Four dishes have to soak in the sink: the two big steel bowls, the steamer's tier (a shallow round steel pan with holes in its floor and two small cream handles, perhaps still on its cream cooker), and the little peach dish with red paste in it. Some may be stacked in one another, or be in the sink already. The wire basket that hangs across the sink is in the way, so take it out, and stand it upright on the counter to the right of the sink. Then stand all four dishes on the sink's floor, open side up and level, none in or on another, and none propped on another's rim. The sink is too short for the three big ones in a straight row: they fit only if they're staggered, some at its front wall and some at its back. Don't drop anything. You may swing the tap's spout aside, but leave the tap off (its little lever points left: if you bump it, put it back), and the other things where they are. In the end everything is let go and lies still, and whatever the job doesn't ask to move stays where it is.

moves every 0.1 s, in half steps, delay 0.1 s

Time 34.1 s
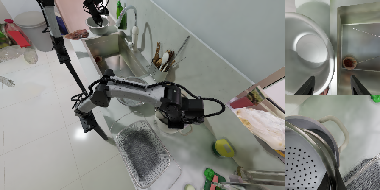C558 R562632297540592497489502401008 L420645524515594532551520417059

R431460641498460485493
R433466626501464484493
R431468615502468482493
R430468612502472482493
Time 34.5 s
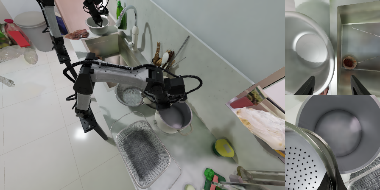C558 R548633320539592506508503400008 L420645524515594532551520417059

R428470615502474482493
R428474620502478485493
R427478617504484486493
R428482611504490486493
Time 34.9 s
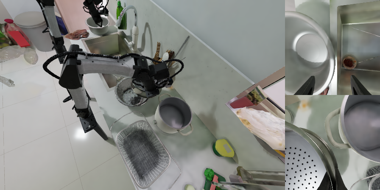C558 R535633340538591514526504403008 L419645524515594532551520417059

R428484604502494485493
R430484600501496487493
R433484600502498485493
R433486600502500485493
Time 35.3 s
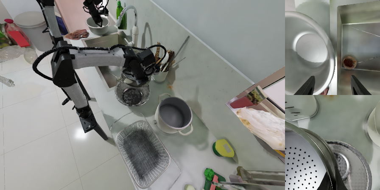C558 R521636361536591519537505407008 L419645524515594532551520417059

R433488600504502486493
R436494599504502486493
R439500598504502486493
R446522594506500487493
